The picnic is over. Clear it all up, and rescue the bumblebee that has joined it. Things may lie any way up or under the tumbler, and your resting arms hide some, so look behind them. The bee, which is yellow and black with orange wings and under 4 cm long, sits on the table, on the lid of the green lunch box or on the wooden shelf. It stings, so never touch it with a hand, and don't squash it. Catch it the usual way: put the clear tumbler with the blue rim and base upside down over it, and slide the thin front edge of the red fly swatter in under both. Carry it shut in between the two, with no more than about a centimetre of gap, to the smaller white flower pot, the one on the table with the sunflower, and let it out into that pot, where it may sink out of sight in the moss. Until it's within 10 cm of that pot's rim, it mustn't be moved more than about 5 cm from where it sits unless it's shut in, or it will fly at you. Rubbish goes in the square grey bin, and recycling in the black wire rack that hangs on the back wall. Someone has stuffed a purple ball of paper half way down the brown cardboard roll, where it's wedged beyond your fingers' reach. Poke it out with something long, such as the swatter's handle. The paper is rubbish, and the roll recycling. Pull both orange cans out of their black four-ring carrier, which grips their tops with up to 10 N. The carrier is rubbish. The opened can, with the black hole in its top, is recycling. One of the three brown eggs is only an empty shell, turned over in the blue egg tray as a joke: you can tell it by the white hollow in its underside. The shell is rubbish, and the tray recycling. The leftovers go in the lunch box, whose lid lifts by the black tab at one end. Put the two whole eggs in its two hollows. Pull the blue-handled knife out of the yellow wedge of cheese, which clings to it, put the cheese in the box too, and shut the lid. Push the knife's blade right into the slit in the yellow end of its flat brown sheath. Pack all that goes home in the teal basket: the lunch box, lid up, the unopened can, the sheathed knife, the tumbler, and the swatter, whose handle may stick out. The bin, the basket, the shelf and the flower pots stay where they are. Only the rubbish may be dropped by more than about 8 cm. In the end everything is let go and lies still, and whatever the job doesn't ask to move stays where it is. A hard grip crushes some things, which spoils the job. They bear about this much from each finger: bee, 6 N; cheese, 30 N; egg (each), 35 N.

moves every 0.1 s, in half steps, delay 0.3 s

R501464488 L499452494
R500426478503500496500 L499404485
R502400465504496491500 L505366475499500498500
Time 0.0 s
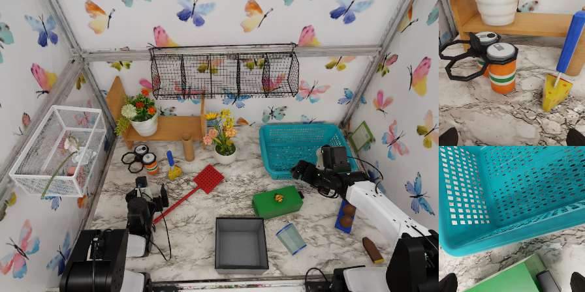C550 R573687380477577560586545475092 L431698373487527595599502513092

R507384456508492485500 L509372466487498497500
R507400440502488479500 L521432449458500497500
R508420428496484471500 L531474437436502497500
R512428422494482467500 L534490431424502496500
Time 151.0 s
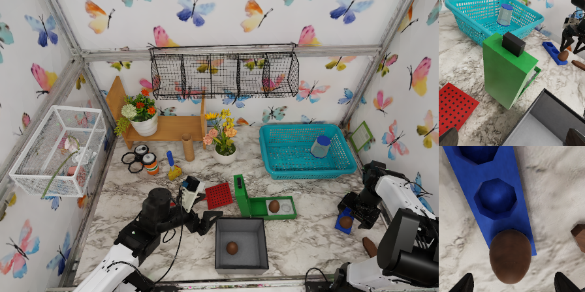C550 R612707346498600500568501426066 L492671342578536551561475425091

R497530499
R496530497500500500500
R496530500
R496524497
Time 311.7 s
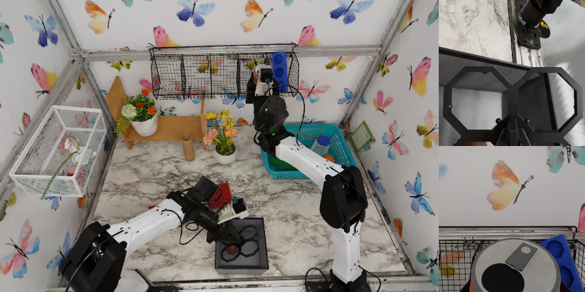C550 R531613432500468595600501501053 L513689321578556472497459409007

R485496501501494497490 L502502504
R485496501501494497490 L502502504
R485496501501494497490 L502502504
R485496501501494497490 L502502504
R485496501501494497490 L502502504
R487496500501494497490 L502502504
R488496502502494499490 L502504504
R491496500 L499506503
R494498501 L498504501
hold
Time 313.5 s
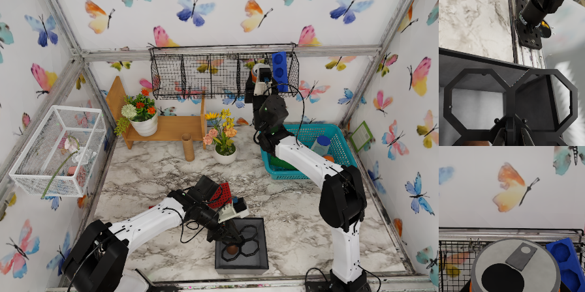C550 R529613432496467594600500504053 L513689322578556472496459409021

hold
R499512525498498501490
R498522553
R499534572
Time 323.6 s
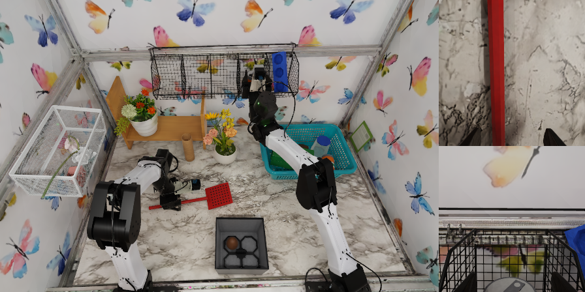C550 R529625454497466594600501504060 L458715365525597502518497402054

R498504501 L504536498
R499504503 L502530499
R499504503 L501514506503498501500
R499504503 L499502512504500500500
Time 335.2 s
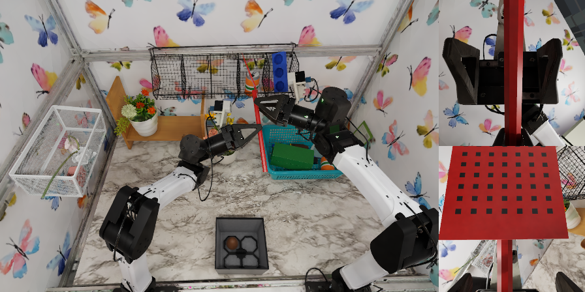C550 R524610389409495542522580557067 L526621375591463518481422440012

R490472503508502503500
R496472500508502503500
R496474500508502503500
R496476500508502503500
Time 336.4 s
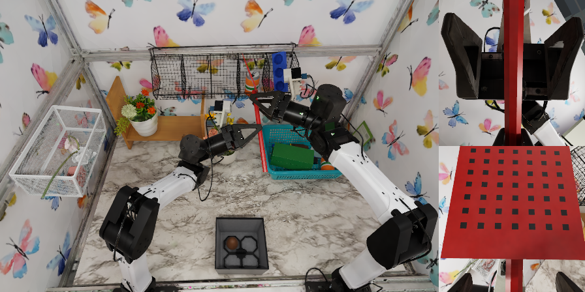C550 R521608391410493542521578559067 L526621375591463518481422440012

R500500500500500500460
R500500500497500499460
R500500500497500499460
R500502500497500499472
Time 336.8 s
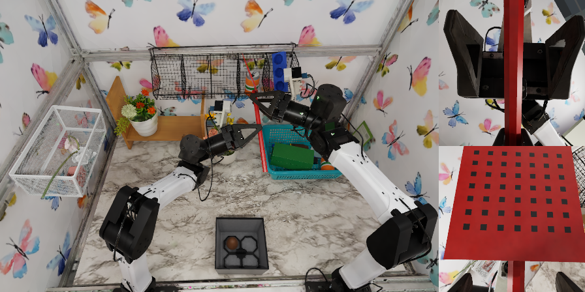C550 R521607391410492542521577560049 L526621375591463518481422440012

R500506500497500499482
R499504498497498499489
R499504498497498499489
R499504498499498498489
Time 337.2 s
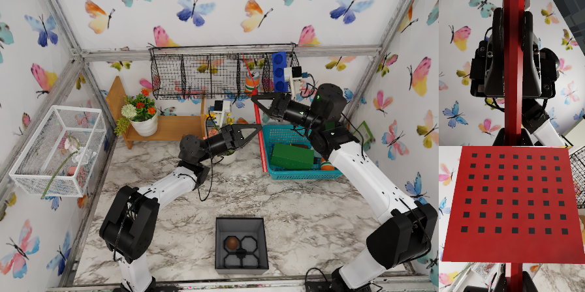C550 R521607391410492543522577560012 L526620375591463518480423440012

R499504498
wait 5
L501500502500500500540
L501500502500500500540
L501500502500500500540
R502494499 L500498500500500500521
R502490499 L500498500502500499514
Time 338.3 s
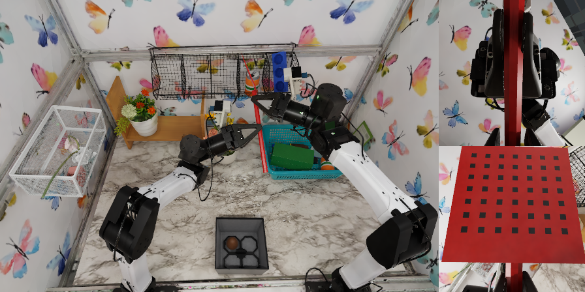C550 R521608391410494542522578559012 L526621375591463518480422440036

R502490499 L500496500502500499505
R504490498
R502490499
R502490499 L499496498
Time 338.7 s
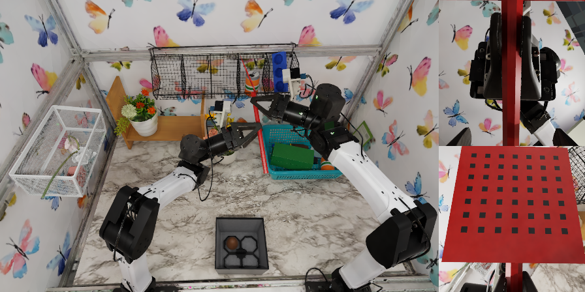C550 R520609391409495542522578558012 L526621375591464518481422441069

R502492499 L472508494
R502494499 L444520488
R502496499 L425532480498500501500
L412536487505494504500
L414528486514492506500
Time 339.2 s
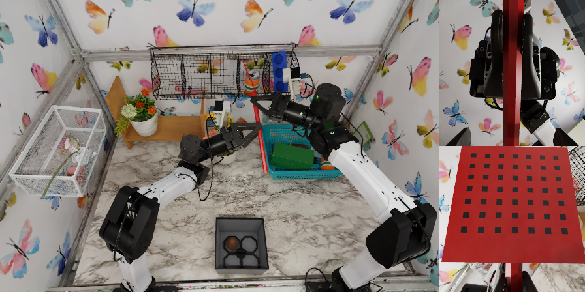C550 R520608391409494542522577559012 L526622375592464518481422441070

L424526488522492509500
L436540502521488514500
L447552511519486519500
L451562519518482522500
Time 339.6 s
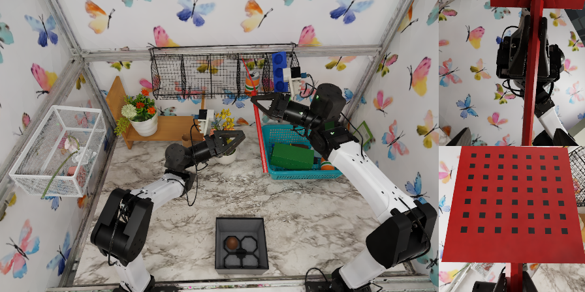C550 R521608391409493542522577560012 L513630376592467522486420441070

L463552515515486519500
L461558520513484520500
L456566525514482522500
L449578531516478526500
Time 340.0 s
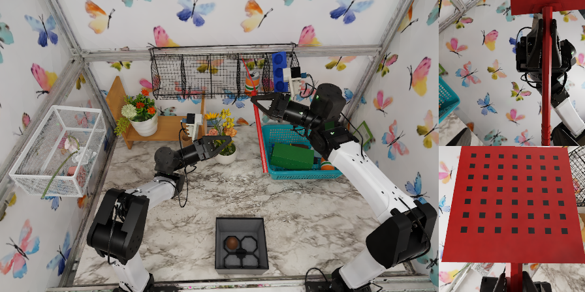C550 R521608391409493542521578559012 L505638379592473527496424435070

L460562523510484520500
L461566525511484521500
L457574526514482522500
L449584531513480525500
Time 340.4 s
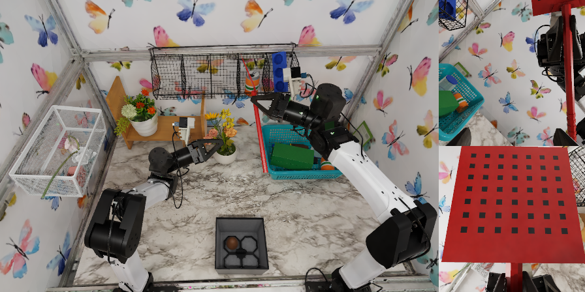C550 R521608391409493542521578559012 L498645383592479534509429430070

L442592537514478527500
L442592537515476528500
L446588535514476527500
L446590535514476527500
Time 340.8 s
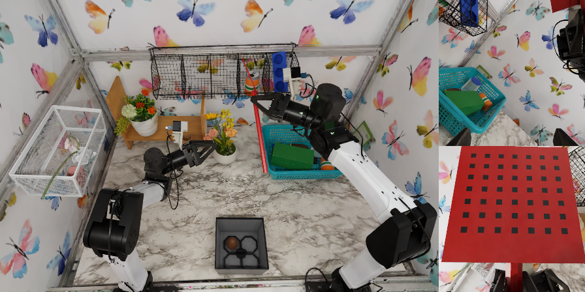C550 R521608391409493542521578559012 L491652387590485541522436426070

L442590537515474528500
L441590537514474527500
L439588538516472528500
L437590539516472528500
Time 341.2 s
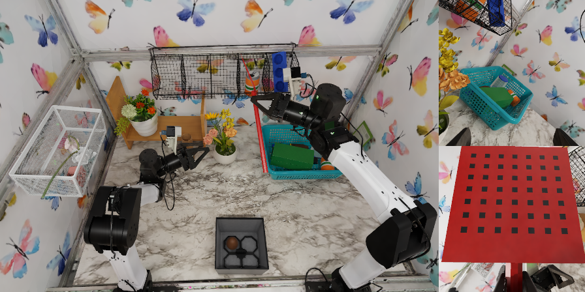C550 R521608391409493542521578559012 L483662392587492549538446425070

L440586536516474528500
L437584535516474528500
L437582535516472528500
L440578531516474528500
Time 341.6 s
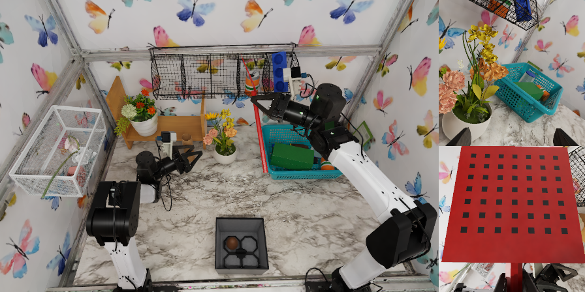C550 R521607391409493542521577559012 L474674398580498560554459426070

L438578532519472528500
L436576533522472529500
L436570533521474527500
L440562531521476527500
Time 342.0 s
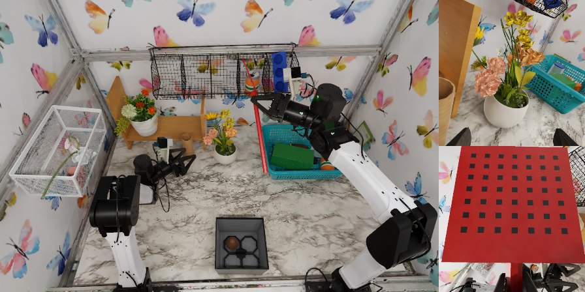C550 R521607391409493542521578559012 L466685403573503569567471431070

L448546529522478525500
L454534528523480522500
L460528523519484519500
L463524519517486516500
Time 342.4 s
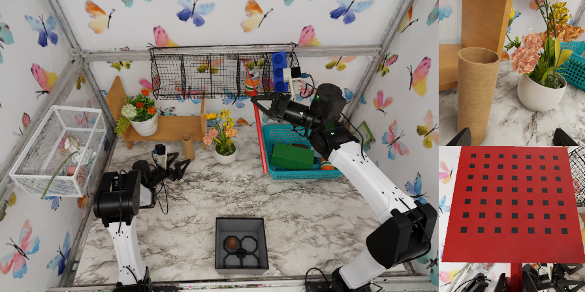C550 R521607391409493542521578559012 L458697408564507576576484438070

L467518515514488513500
L474512511511490508500
L485496510512494505500
L492478511515496503500
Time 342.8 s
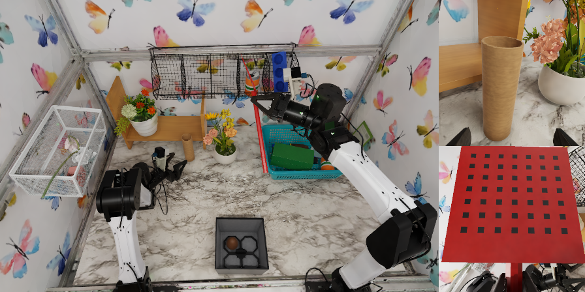C550 R521607391409493542521578559012 L454700410560507580580493441070

L495480507513498503500
L495490503510498502500
L496498500
L496502500
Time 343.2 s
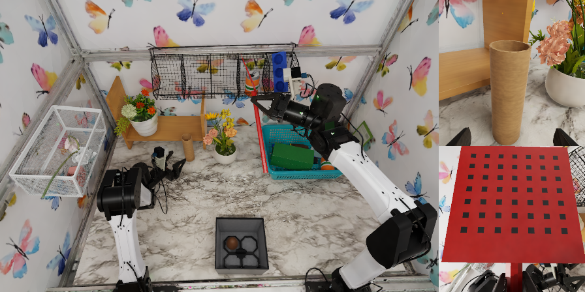C550 R521607391409493542521578559012 L453699412558503581581498442070

L496504500
L494506501
L496506500
L496506500
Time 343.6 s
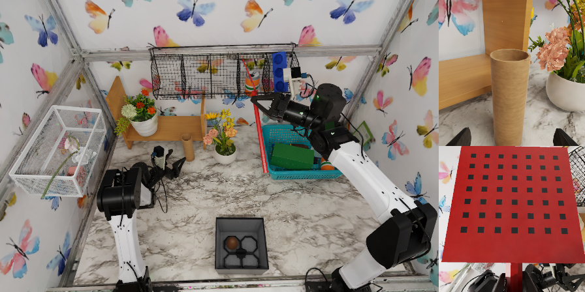C550 R521607391409493542521578559012 L453698412558501581581499442070

L496502500
L496502500
L496502500
L496502500
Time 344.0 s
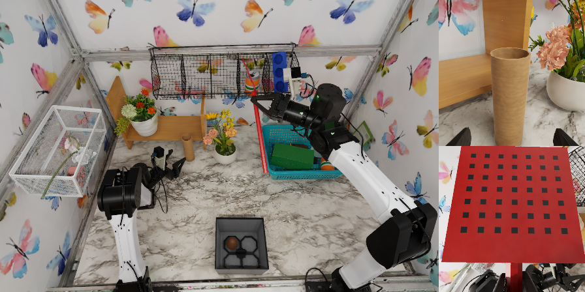C550 R521607391409493542521578559012 L453698412558501582582500442070

hold
hold
hold
hold
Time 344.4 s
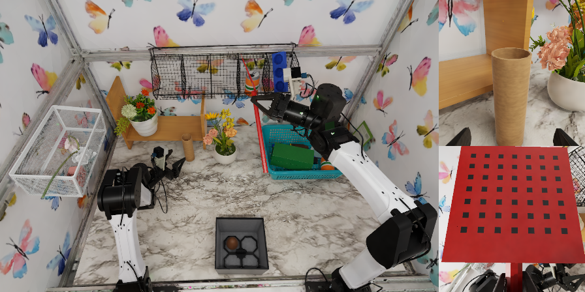C550 R521607391409493542521578559012 L453698412558501582582500442070

hold
L520508521496500500500
L538514543493500499500
L545518553491502500500
L553520549489502501500
L544520542489500501500
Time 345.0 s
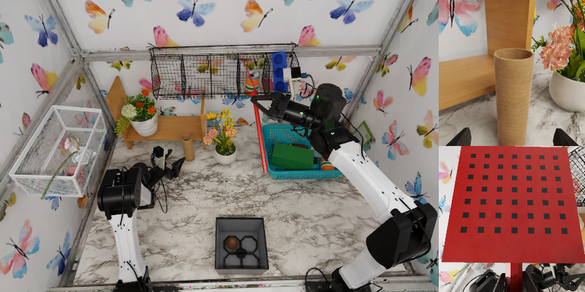C550 R521607391409493542521578559012 L452698414557501582582501443070

L531516534491500500500
L526516529493500499500
L524514524493500499500
L526512520493500499500
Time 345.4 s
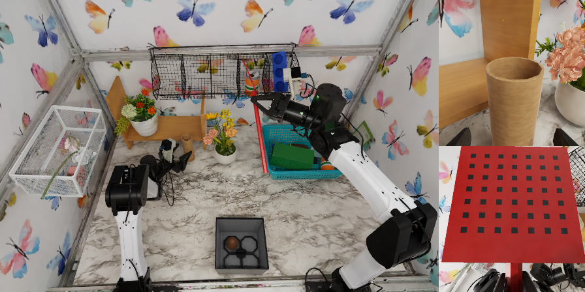C550 R521607391409493542521578559012 L459699422557502582582500442070

L527508518
L525508514
L514500509499502498500
L505494504502500499500
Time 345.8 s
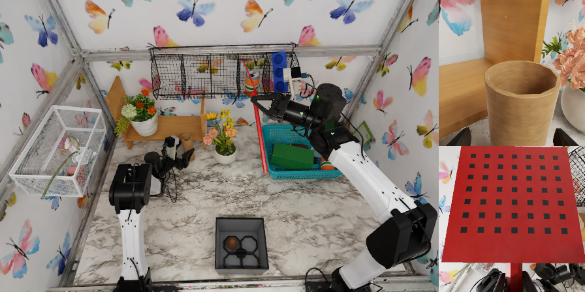C550 R521607391409493542521578559012 L461700426557503582582500443070

L504494503
L505494502
L510494502
L510494502
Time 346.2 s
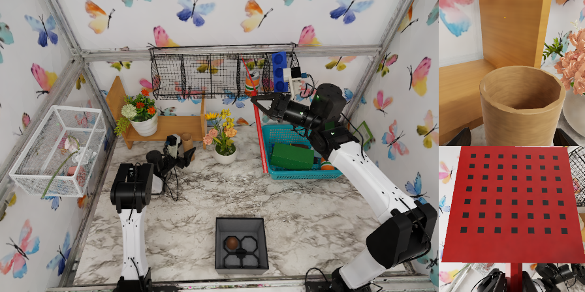C550 R521607391409493542521578559012 L462700427556503582583500443070

L510492502
L510494502
L507494501
L504496500
L504496500
L504496500
L504498500
L504498500
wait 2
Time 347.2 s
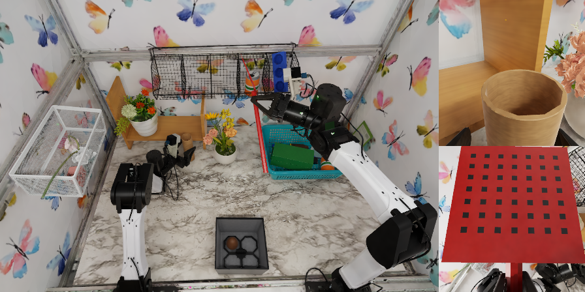C550 R521607391409493542521578559012 L462699428556502583583500444070

hold
hold
L498500501500500500460
L498500501500500500460
L499500498500500500460
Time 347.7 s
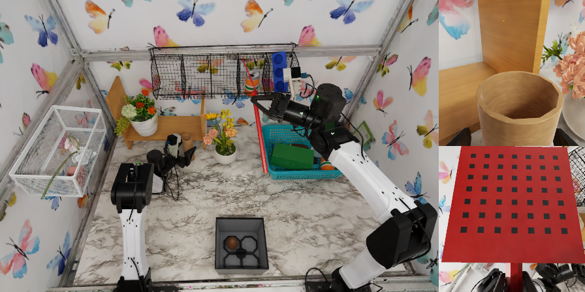C550 R521607391409493542521578559012 L463699427557502582582500443070

L499502498500500500460
L499502498500500500460
L499500498500500500460
L502472495497500499490
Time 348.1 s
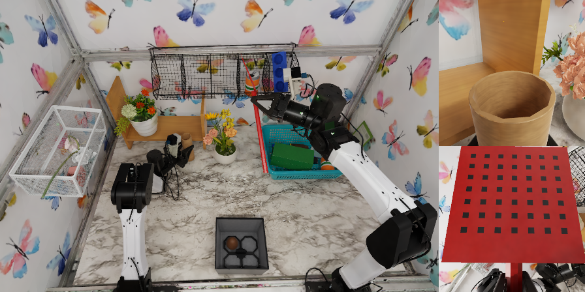C550 R521607391409493542521578559012 L463699428557502582582500443043

L503444489492500497490
L503432487492500497490
L515422463487498496490
L526432442483496493490
L535454424474494493490
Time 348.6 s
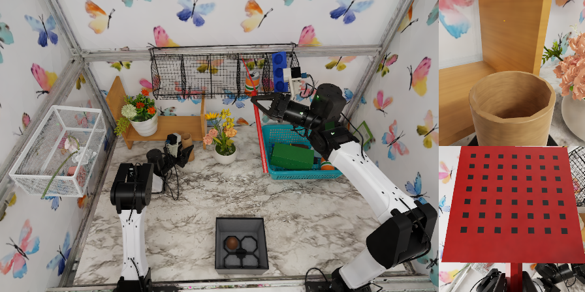C550 R521607391409493542521578559012 L463697427557504582582499443043

L526470446479494495490
L522476446478490493490
L518482439476486492490
L524482420470486491490
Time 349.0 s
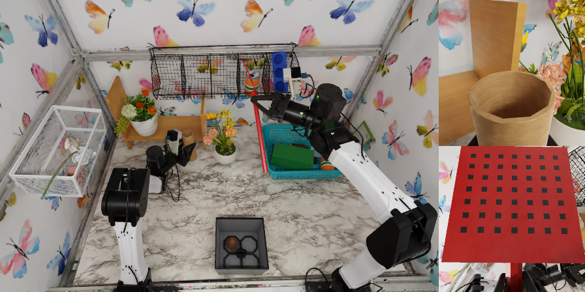C550 R521607391409493542521578559012 L467687419556507582583493444043

L521474435478490493490
L519472436478488493490
L516486431474486493490
L522494417470484493490
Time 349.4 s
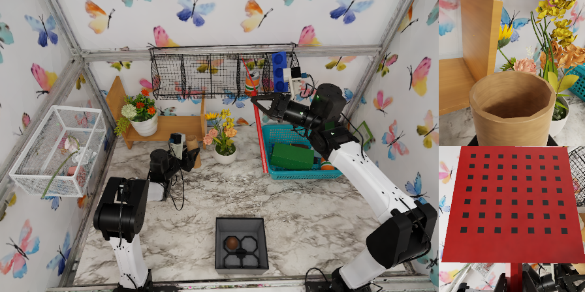C550 R521607391409493542521578559012 L473682408553515583584484449043

L519492432477488494490
R470506495499492503490 L513492435477486494490
R443514489499484503490 L511502429472484494490
R416520485500478504490 L515506416468482494490
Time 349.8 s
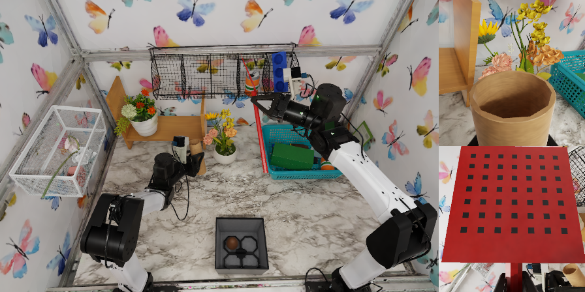C550 R521607391409493542521578559012 L477679399550520584586477454043

R422522493498480505490 L515502429473486496490
R423526499497480504490 L509506430472484494490
R426522500500480504490 L509518426469482496490
R414518495503478505490 L515520411466482495490
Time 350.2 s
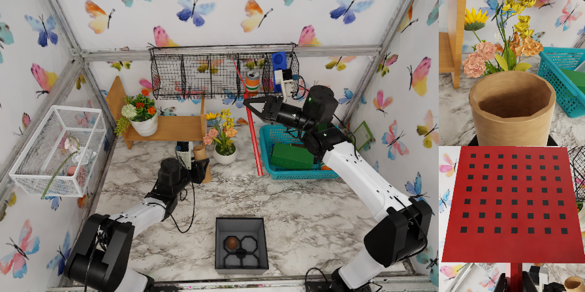C550 R513609389407493536517578561012 L482676388548527584587469461043

R431506493504482507490 L508514428473484496490
R430504491504482507490 L502510434473482496490
R428504492504480507490 L504508433472480494490
R417508491505478509490 L515498420471480492490
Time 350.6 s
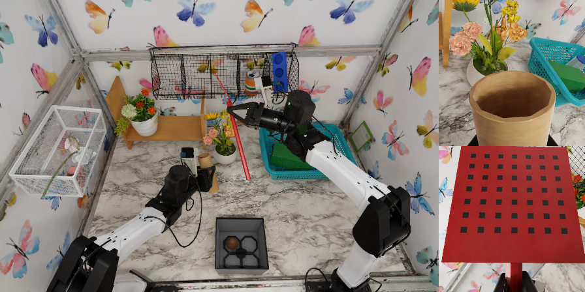C550 R502616389404494528512579559012 L488674377545534582587462468043

R430510491503480505490 L508490437478482493490
R430516491501480506490 L503490440478480493490
R427512493503480505490 L503500436477478494490
R417512491504478507490 L511504420472480494490
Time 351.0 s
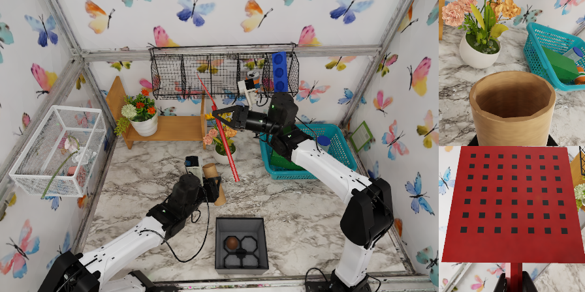C550 R491619388402492519506579561012 L493674366543542580586455477043

R429514489503480505490 L501500436479482495490
R435518488500482504490 L493504447480478497490
R444514491500484504490 L489508452481478498490
R444508493501484506490 L495508451482482500490
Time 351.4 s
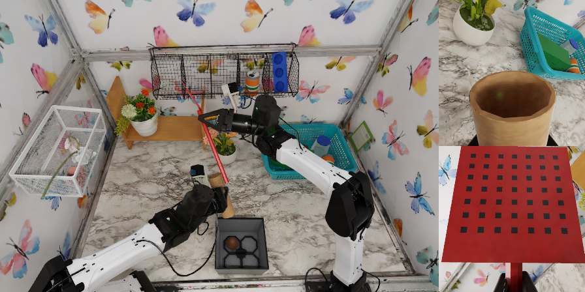C550 R481623387401491511500579561012 L498674355542549577585450486043

R448508491500484504490 L492506459484484499490
R454512490500486504490 L489506470487484500490
R461510491499488503490 L487508475490486503490
R467508492499490503490 L489506479491488505490
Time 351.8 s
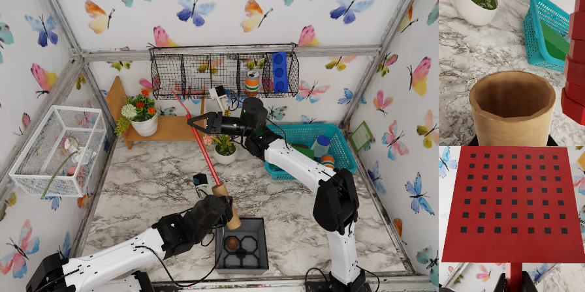C550 R473626387401491504495579561012 L501675346539555574585447495043

R470506493501490502490 L488506481493490504490
R475506495499492503490 L486502489496490505490
R482512500498496501490 L485498497499492503490
R488516504497498499490 L486494503502494504490
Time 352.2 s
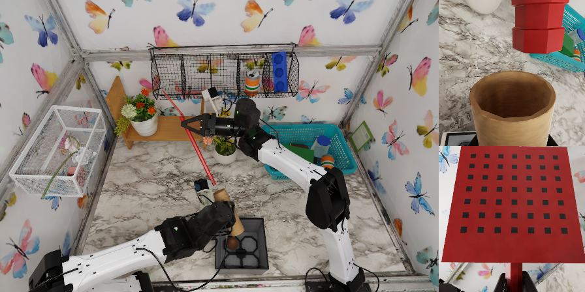C550 R469627386401490500492579560012 L502676342537558573584445501043

R491518509499500498490 L488490506
R491518509 L489490506
R490518507 L488490504
R490518507 L488494502
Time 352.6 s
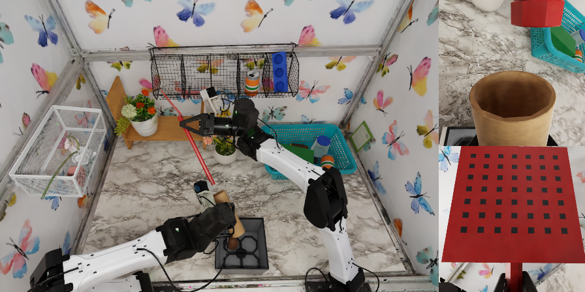C550 R468627386401489499491579561012 L502676341536559573583445504043

R490518507 L488494502
R490518507 L488496502
R490516507 L488494502
R492514506 L488496502
R495506503 L489498501
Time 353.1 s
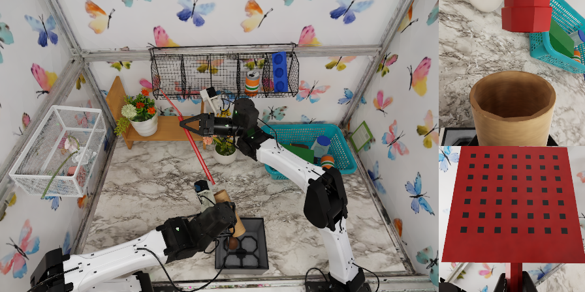C550 R468627386401490499491579561012 L503675342536559573583445504043

L493498499
R501492497 L496498500
R501492497 L497496499
L498494501
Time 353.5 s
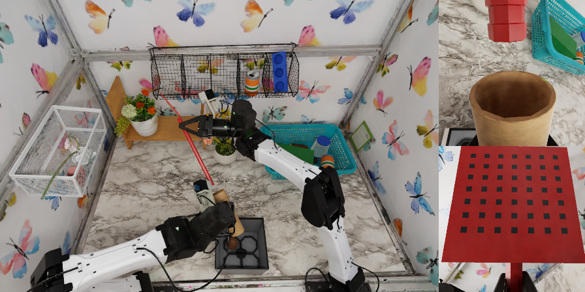C550 R467630388400491499492580560012 L502675342534559573584446505043

L500496500
hold
hold
hold
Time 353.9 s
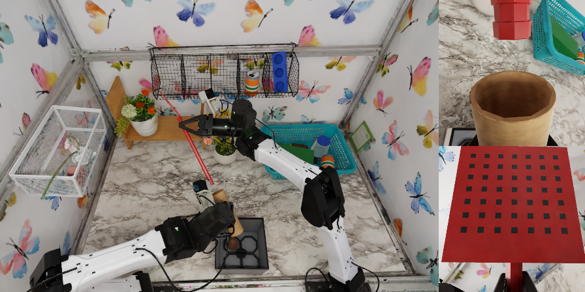C550 R467630388400491499492580560012 L501675342533559573585447504043

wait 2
R519506485500500504490
R537514472502498508490
R543528453501498506490
R544514441505498509490
R544494432511500512490
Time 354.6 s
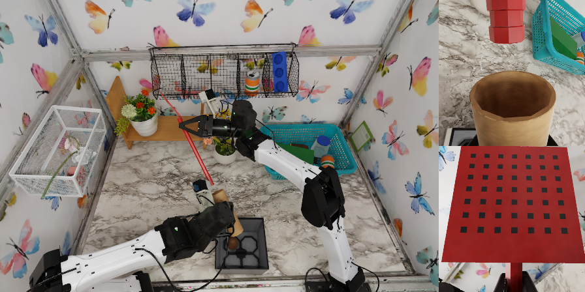C550 R467632387400491499492580560012 L501675342534559574585447504043

R545488434512502514490
R540492439511502512490
R535498446510502511490
R532502452507504510490
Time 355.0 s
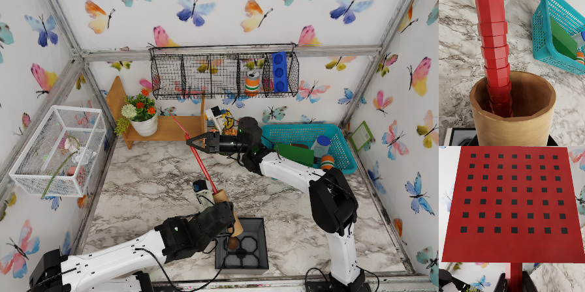C550 R473643380400492499493581558012 L501675342534559573585447504043

R533510454506504508490
R532514452505502506490
R532510452505502506490
R525494465506502508490
